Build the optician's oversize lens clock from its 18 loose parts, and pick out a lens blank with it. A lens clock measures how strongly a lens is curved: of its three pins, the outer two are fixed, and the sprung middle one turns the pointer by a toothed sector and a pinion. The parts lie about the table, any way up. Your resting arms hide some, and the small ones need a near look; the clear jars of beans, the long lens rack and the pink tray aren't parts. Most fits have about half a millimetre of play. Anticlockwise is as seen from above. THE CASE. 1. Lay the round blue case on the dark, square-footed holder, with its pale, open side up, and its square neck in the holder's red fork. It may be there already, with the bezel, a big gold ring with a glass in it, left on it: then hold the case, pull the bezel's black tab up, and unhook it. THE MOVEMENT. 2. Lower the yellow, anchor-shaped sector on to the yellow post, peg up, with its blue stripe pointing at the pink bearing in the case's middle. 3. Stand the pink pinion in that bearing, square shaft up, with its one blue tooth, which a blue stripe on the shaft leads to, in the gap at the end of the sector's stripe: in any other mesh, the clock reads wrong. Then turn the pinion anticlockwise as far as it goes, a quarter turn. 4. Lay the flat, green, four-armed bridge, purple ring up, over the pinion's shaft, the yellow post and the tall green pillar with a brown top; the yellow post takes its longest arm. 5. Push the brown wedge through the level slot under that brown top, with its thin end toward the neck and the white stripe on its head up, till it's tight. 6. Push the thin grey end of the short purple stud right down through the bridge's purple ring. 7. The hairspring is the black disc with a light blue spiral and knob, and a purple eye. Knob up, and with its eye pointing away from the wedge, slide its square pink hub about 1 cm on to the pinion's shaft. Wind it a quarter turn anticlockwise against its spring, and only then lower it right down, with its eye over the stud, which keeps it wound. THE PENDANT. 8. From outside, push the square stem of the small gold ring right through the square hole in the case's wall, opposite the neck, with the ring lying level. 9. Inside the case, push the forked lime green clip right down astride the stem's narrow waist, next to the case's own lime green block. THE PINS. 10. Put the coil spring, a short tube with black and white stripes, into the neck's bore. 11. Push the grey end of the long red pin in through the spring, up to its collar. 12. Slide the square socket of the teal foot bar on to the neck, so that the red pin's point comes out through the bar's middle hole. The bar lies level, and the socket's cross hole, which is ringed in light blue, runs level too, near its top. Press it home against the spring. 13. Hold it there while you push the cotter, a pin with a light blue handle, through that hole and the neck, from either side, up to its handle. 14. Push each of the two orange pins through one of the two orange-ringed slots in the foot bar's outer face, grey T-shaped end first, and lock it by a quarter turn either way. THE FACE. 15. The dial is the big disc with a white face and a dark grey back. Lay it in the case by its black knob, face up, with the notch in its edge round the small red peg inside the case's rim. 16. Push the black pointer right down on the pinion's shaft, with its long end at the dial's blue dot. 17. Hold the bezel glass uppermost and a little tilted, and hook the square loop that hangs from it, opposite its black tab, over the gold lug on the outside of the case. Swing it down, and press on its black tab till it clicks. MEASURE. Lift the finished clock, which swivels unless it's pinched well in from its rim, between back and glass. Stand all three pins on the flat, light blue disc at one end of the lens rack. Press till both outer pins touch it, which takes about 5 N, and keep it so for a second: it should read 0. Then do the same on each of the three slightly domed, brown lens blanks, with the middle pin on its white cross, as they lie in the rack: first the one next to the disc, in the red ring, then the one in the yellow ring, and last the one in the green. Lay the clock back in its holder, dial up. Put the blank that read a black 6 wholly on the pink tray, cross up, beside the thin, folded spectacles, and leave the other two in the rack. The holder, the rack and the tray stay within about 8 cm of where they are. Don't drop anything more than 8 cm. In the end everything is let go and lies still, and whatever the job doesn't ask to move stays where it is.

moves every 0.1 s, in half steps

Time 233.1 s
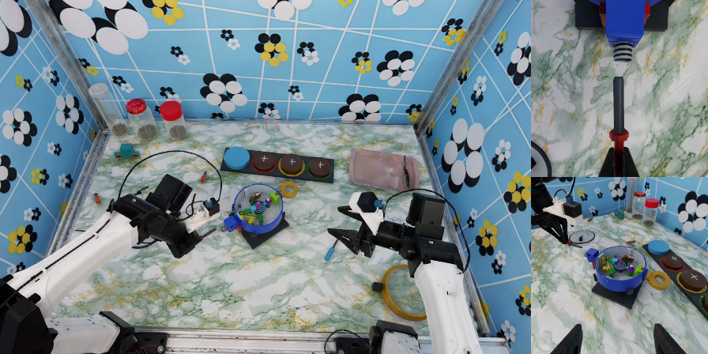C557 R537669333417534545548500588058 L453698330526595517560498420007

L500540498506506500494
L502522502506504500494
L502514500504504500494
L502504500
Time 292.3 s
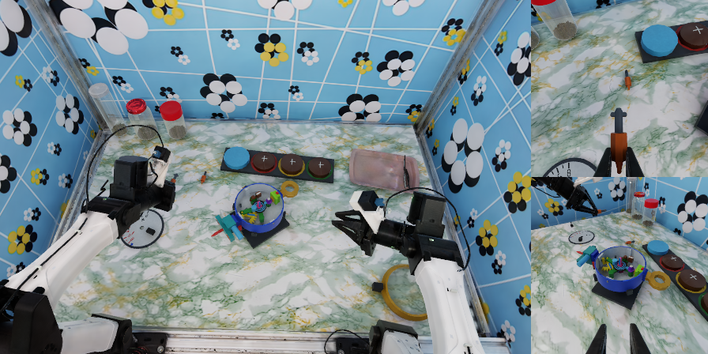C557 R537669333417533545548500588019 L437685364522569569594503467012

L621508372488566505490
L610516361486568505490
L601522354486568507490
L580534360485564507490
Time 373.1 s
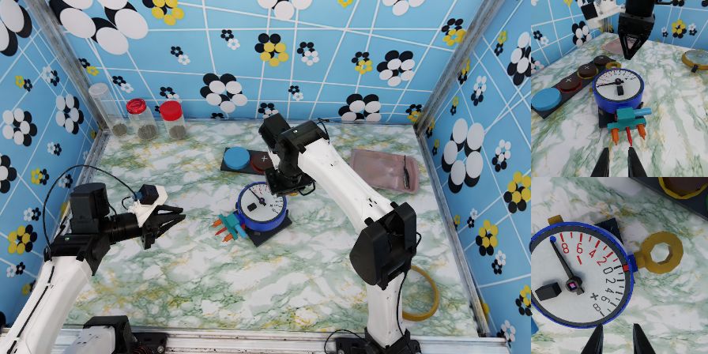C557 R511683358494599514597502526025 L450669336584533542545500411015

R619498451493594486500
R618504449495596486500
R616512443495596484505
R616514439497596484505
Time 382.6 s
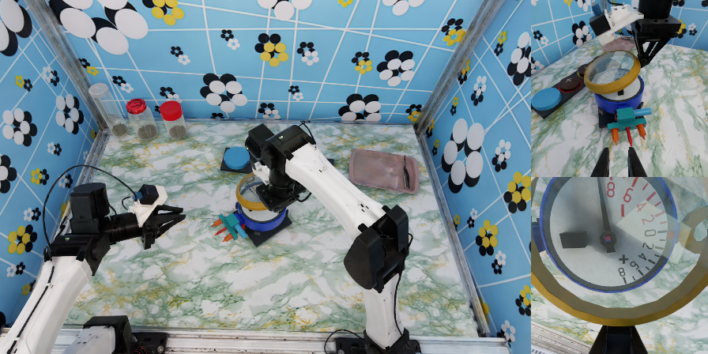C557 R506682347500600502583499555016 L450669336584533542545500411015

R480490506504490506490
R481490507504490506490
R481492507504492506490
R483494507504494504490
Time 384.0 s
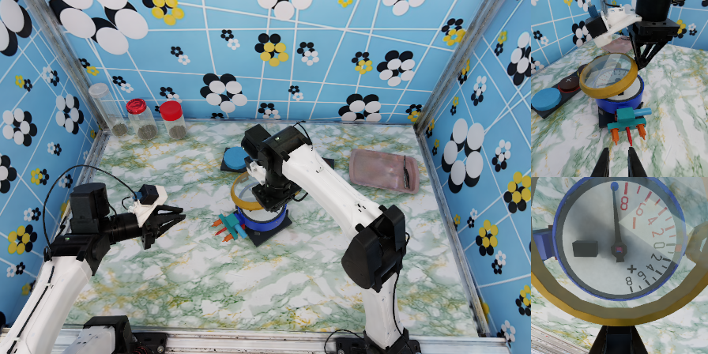C557 R503684348498600504581500559016 L450669336584533542545500411015

R504518498
R502512500
R502508500
R504510498
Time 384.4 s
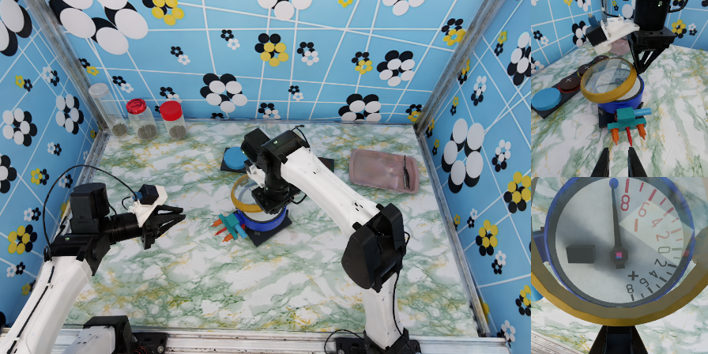C557 R503687348498600504581500559016 L450669336584533542545500411015

R509508491
R513502487
R513494487
R509482491504500504490
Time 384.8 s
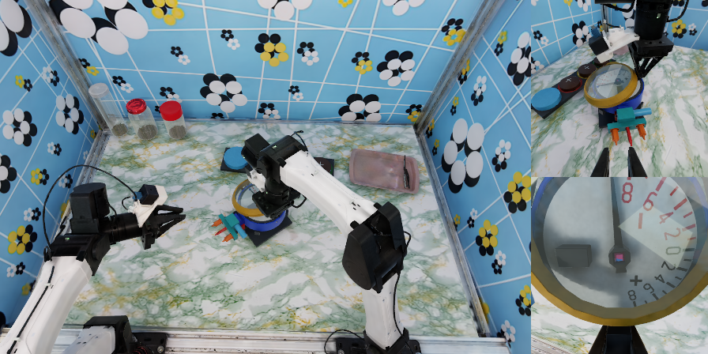C557 R504690347499600502581500559016 L450669336584533542545500411015

R507478491504500504490
R508480493504500504490
R508482493
R510482493
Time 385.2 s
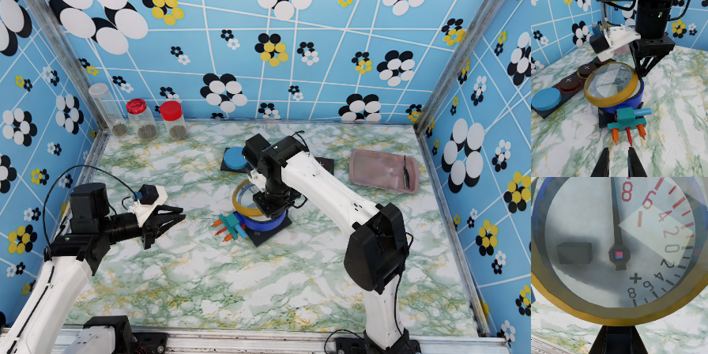C557 R504690347498600503581500559016 L450669336584533542545500411015

R508482495
R504488498
R504498500
R504504500
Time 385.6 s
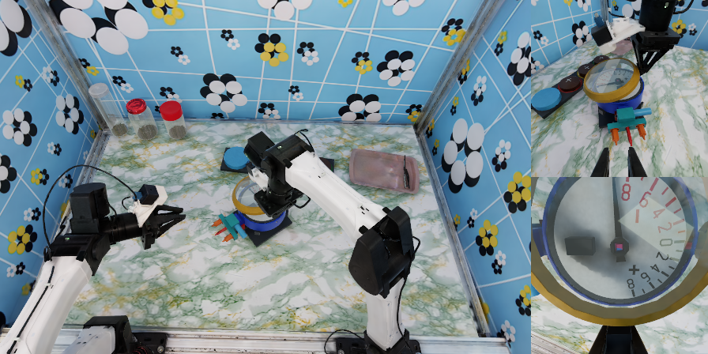C557 R504687347496600505581500559016 L450669336584533542545500411015

R502506500
R502504500
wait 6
R500504498
R500506498
R500504498
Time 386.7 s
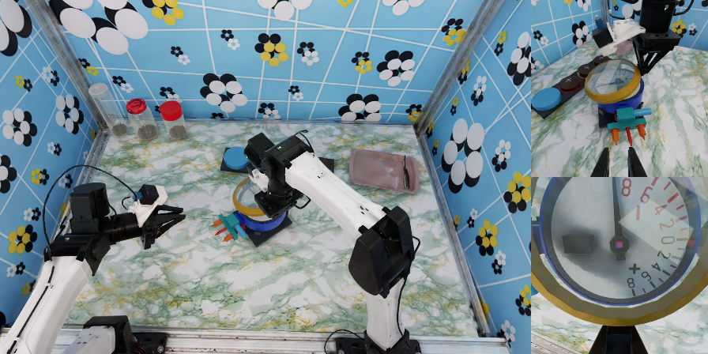C557 R505688346497600504581500559016 L450669336584533542545500411015

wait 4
R498498504
R498498504
R498498504
R496498504
R498498504
R498498504
R498498502
R496498502
hold
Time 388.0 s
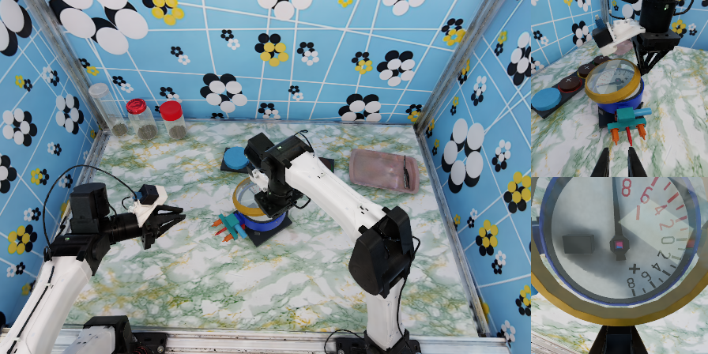C557 R505688346497600504581500559016 L450669336584533542545500411015

hold
hold
R500504500
R500504500
hold
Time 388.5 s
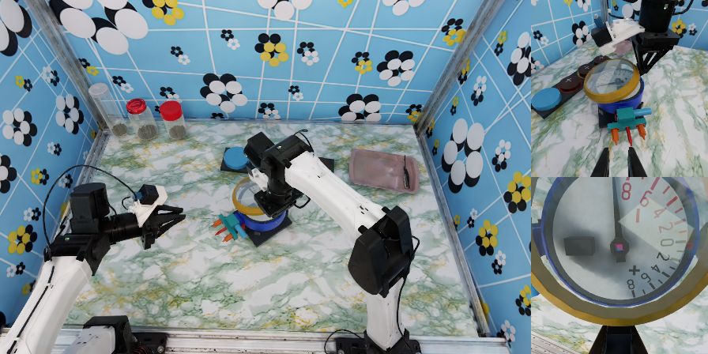C557 R504688347497600504581500559016 L450669336584533542545500411015

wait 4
R504500496
R506500494
R507500491
R509502491
R511502487
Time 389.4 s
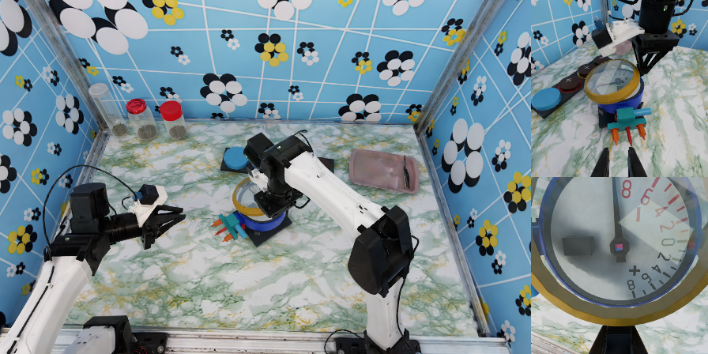C557 R505688346497600504581500559016 L450669336584533542545500411015

R511500487502500500490
R511494485504500502490
R513490485506500504490
R513486485506500504490
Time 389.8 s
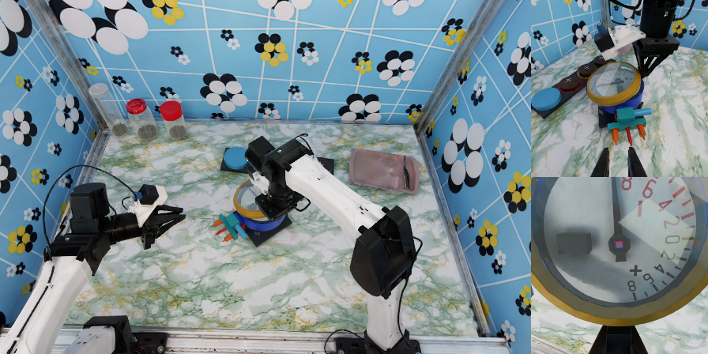C557 R505690346497600504581500559016 L450669336584533542545500411015

R511486487
R511486487
R511488489
R511488489
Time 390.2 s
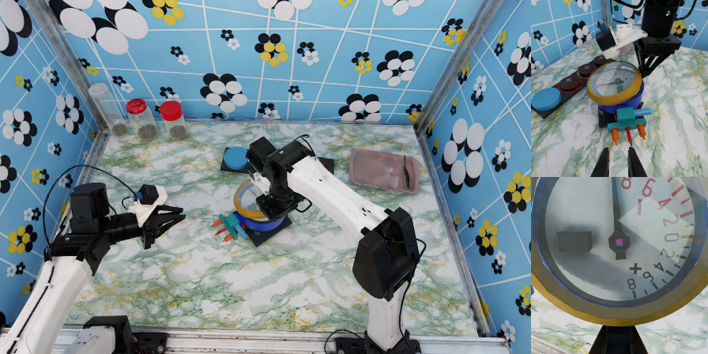C557 R505690345496600505581500559016 L450669336584533542545500411015

R511486489
R509486489
R509488489
R507494491
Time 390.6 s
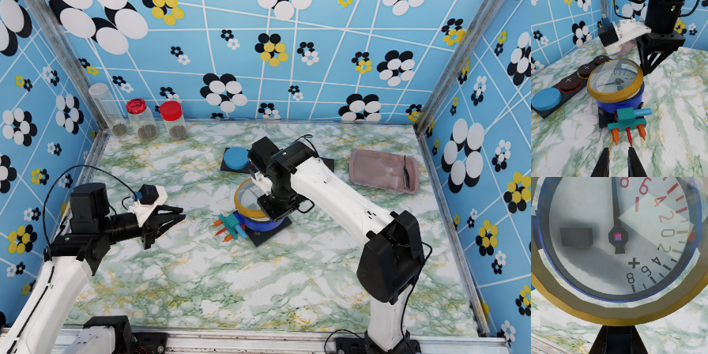C557 R506688344495600506581500559016 L450669336584533542545500411015

R506500494
hold
hold
R502508498504500502490
R502514498508500505490
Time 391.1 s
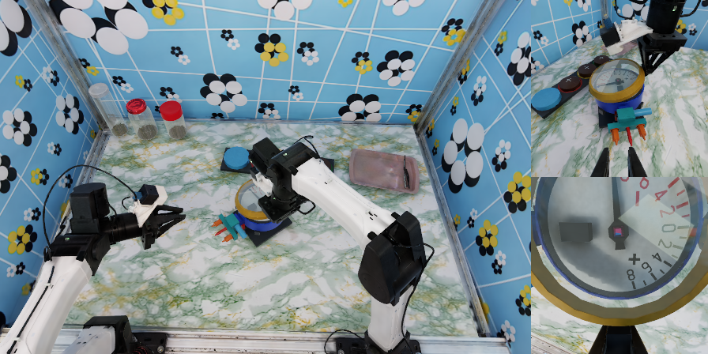C557 R506688344495600506581500559016 L450669336584533542545500411015

R502518496513500509490
R502520496515500509490
R502520496515500509490
R502520498515500509490
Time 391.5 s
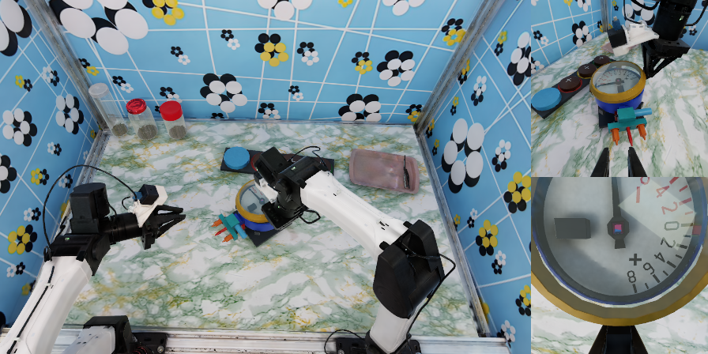C557 R507691343490599514581500559016 L450669336584533542545500411015

R500522498513500509490
R500522498513502507490
R498514500508500505490
R498514500508502505490
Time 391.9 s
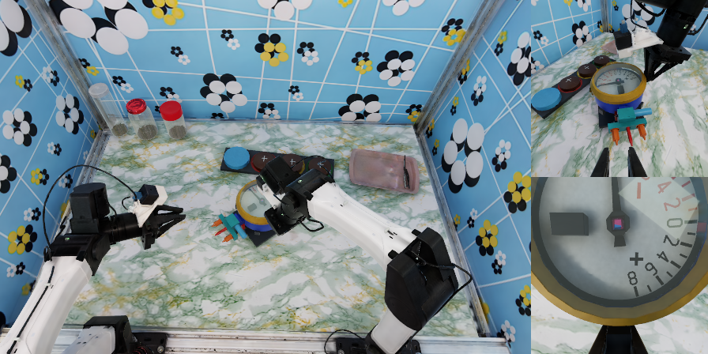C557 R508694343485597520581500559016 L450669336584533542545500411015

R498516500508502505490
R498516500510502505490
R500518502510500505490
R500522502510500505490
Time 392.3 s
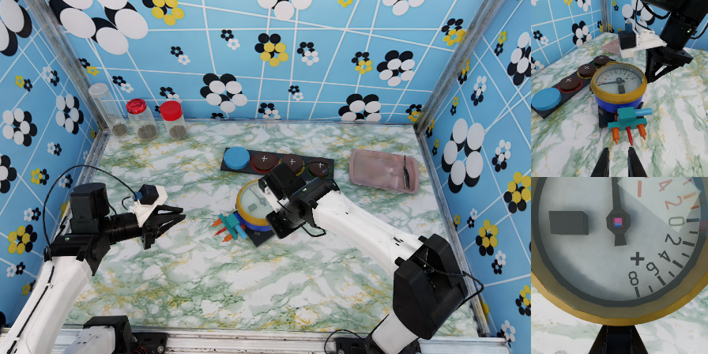C557 R508696342481595525581501559016 L450669336584533542545500411015

R498520502508500503490
R498518504
R496518504
R498518504
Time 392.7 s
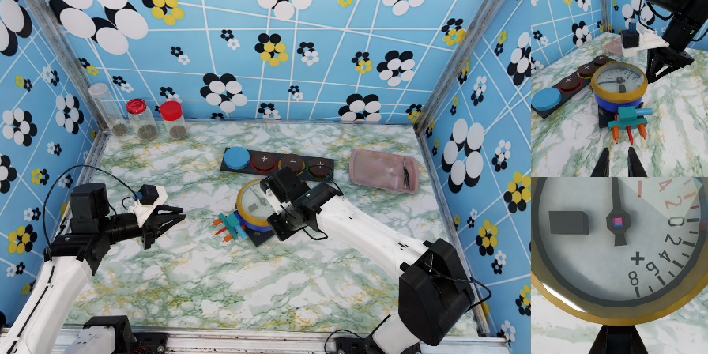C557 R508696342479594528581501559016 L450669336584533542545500411015

R498518504
R498518504
R498518504
R498516504
R500512504
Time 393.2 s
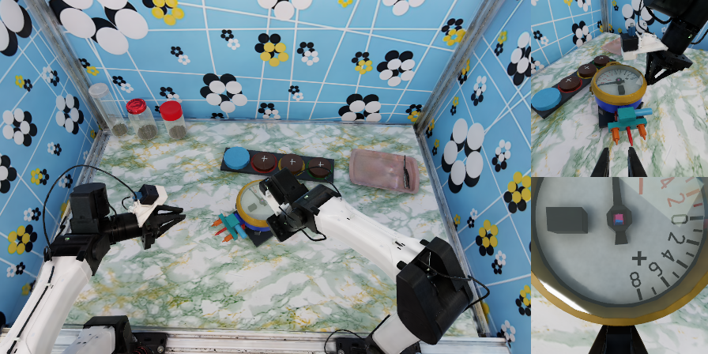C557 R508698342480594528581500559016 L450669336584533542545500411015

R502504502
R502504502
R502504502
R502504502
R500504502
R502504502
R502504500
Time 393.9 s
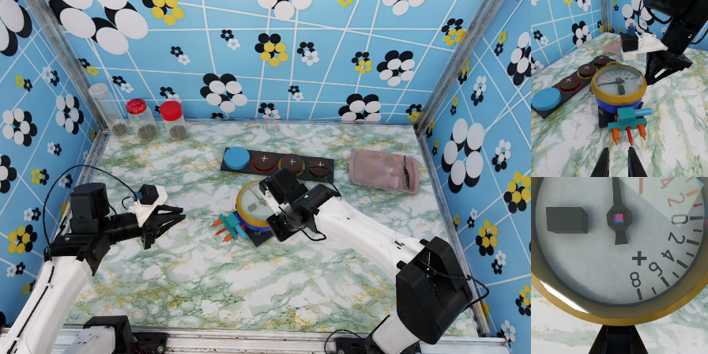C557 R508698342480594528581500559016 L450669336584533542545500411015

R502504500
R500504500
R500504500
R500502500
hold
R500502500500500500514
R500502500500500500506
R500502500500500500505
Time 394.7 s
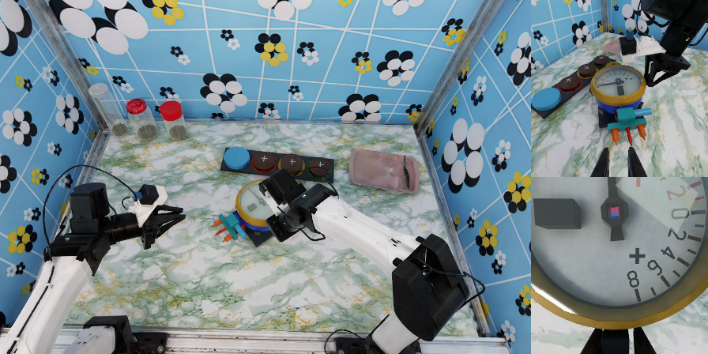C557 R508700342483595527581498558024 L450669336584533542545500411015

R498490498
R494482500505500508500
R492480501505500508500
R492482501505500508500
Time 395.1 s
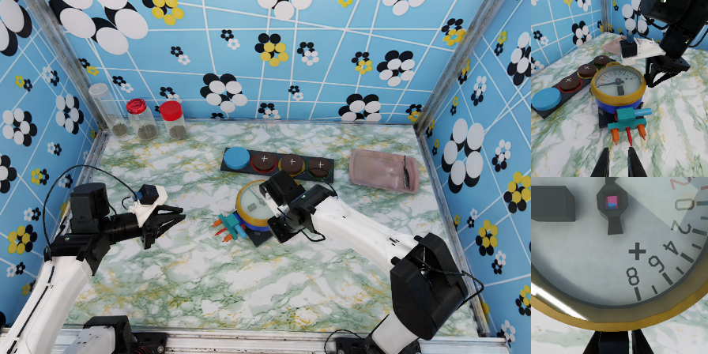C557 R509700342484595526581498558022 L450669336584533542545500411015

R492482503505500508500
R492486503503500508500
R494494502
R496500500
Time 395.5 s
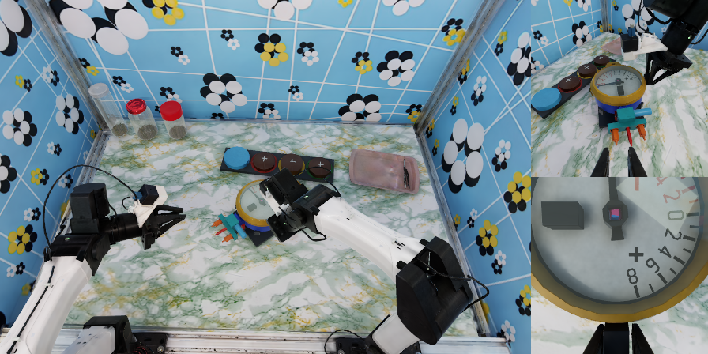C557 R508698342481594528581499559022 L450669336584533542545500411015

hold
hold
hold
hold
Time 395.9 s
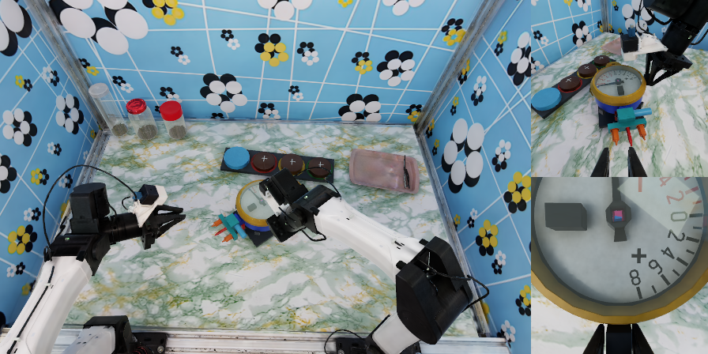C557 R508698342480594528581500559022 L450669336584533542545500411015

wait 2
R504484494500500498508
R509468487500500498508
R513450489500504504511
R514436493501510510507
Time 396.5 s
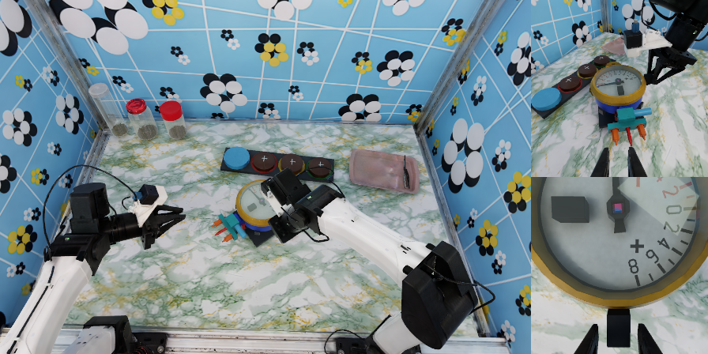C557 R509695340479594528581500559034 L450669336584533542545500411015

R505438514502526526511
R500446532501540542508
R500456546498552554512
R494462555499556564508
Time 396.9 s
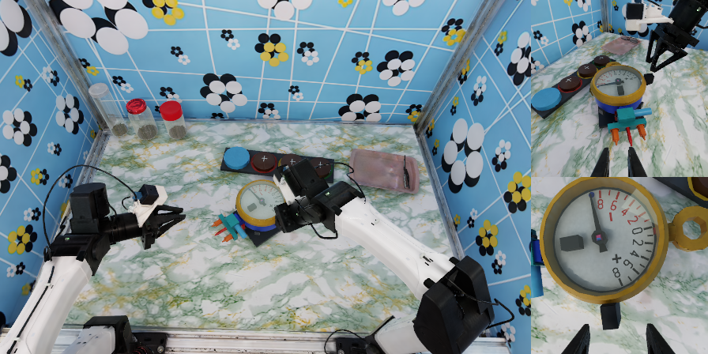C557 R511687344468588535589515543048 L450669336584533542545500411015

R494464553497554568513
R492462553498552574509
R492456551498550578514
R492454549500548582510
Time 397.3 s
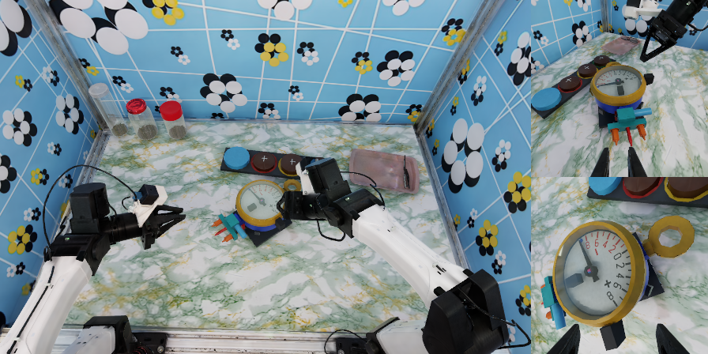C557 R513685350452576544587546517065 L450669336584533542545500411015

R495452544500544584515
R499452540501540586510
R504450530501534590515
R506450522503530592511
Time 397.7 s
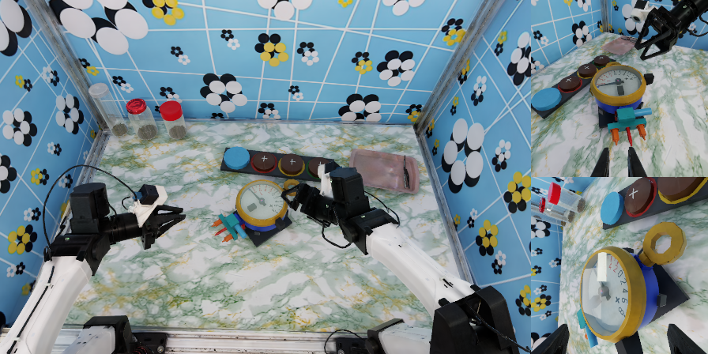C557 R516684353438557554565576496083 L450669336584533542545500411015

R508450503505524594509
R512446493507520594500
R509454481509512586500
R504460478512506575500
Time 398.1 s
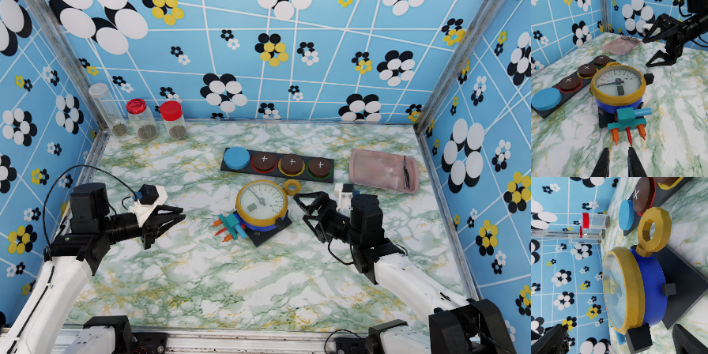C557 R520686349428532561529594485089 L450669336584533542545500411015

R493474485514500555500
R485486493517498537500
R482498503516500523500
R480506506517500515500
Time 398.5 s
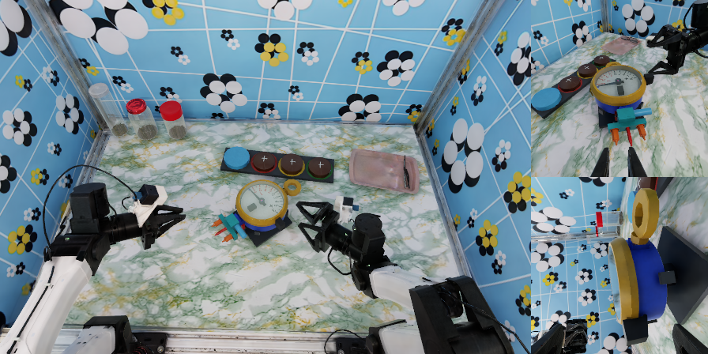C557 R519691346424520561513598485089 L450669336584533542545500411015

R478514504517500511500
R480520504517502507500
R484516505516504505500
R487508509516504505500
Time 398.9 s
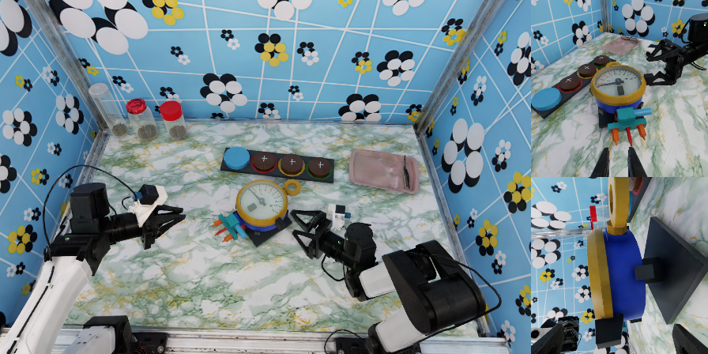C557 R516698345422519560512598485089 L450669336584533542545500411015

R493494511516504505500
R497486510514504505500
R499482508512504503500
R499486508510504503500
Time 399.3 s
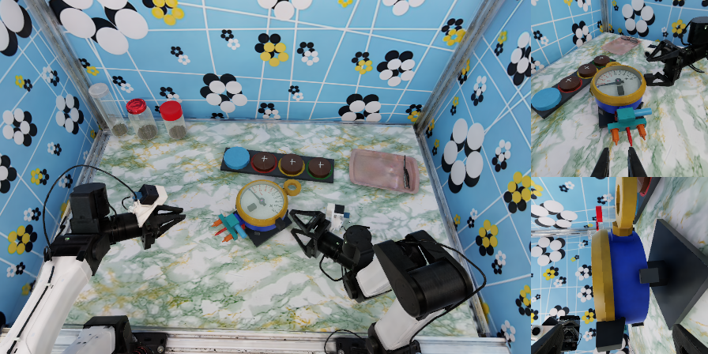C557 R515697345422514561510599490089 L450669336584533542545500411015

R498494506506504502500
R498498506
R500500504
hold
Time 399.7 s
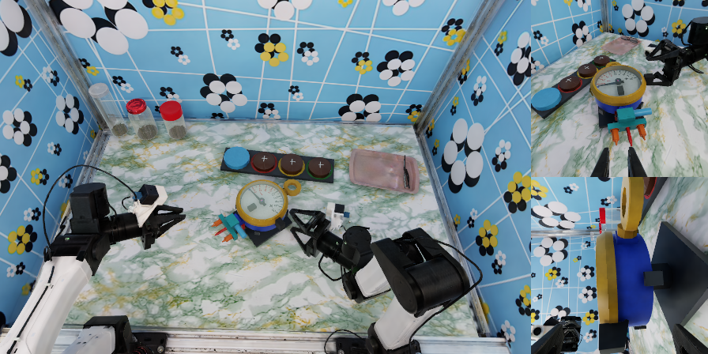C557 R515697346423512562509599492089 L450669336584533542545500411015

hold
hold
hold
hold
R484504505
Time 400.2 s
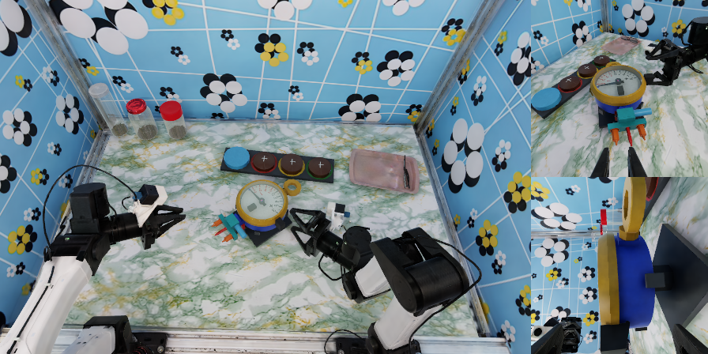C557 R515697346423512563509599492089 L450669336584533542545500411015

R471506512500498502500
R459506521
R456500531504502506500
R460490531508504505500
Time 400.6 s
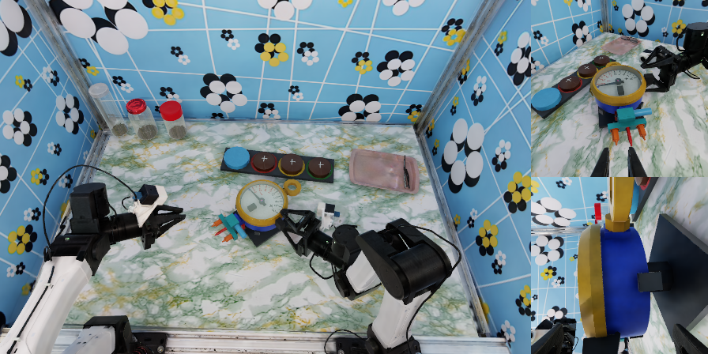C557 R508700347422513561509599491089 L450669336584533542545500411015

R464488531508504505500
R472486528508504505500
R476484528506504506500
R483488519504504504500
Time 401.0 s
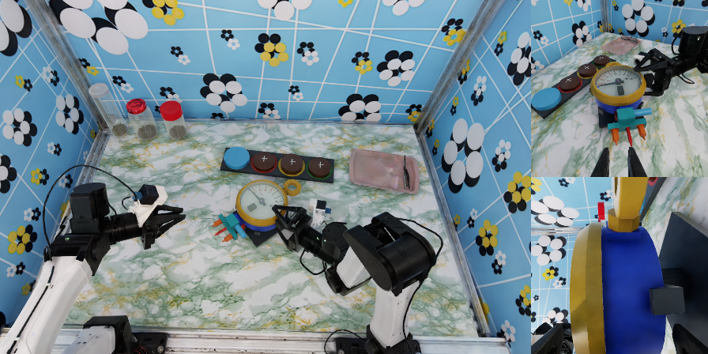C557 R503700350422510562507599493089 L450669336584533542545500411015

R485488517504504504500
R485492515
R483492517
R483492517
